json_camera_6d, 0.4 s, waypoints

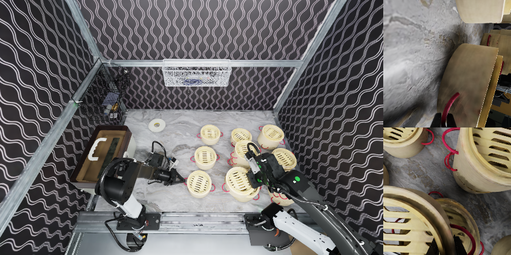R 274 223 750, -19 17 97, 93 -30 24, 16. L -49 292 872, 88 34 33, 47 -54 -70, 7. Camera 895, 0 -62 -79
{"right": {"position": [0.274, 0.223, 0.750], "rotation": [-0.328, -0.939, 0.103, 0.925, -0.297, 0.237], "gripper": 0.016}, "left": {"position": [-0.049, 0.292, 0.872], "rotation": [0.058, -0.772, 0.633, 0.474, -0.536, -0.698], "gripper": 0.007}}

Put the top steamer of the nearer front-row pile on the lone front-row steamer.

{"right": {"position": [0.110, 0.184, 0.772], "rotation": [-0.466, -0.882, -0.070, 0.804, -0.455, 0.383], "gripper": 0.000}, "left": {"position": [-0.049, 0.292, 0.872], "rotation": [0.059, -0.773, 0.632, 0.474, -0.535, -0.699], "gripper": 0.005}}
